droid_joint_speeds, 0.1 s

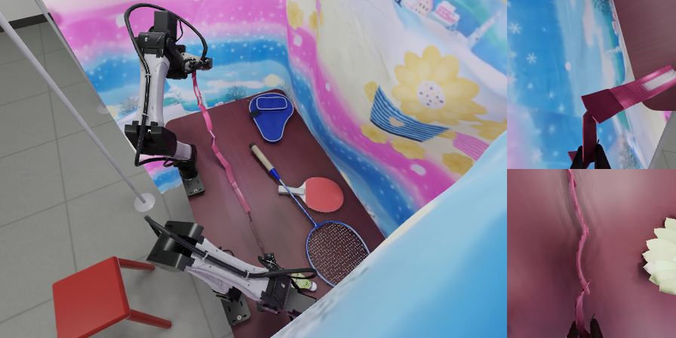R joints -42 61 31 -59 -7 -115, 117 -310 53, 11 7 -99, 95 -29 8, 6. L joints 63 60 89 -80 -1 88, 99 435 343, 27 57 -78, -32 -71 -63, 6. Camera 17 -389 956, 20 49 -85, 92 -39 0

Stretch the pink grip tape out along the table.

[-0.68, 0.09, -0.18, 0.37, 0.00, 0.09, 1.00, 0.21, 0.12, 0.26, -0.03, 0.03, 0.38, 0.96]
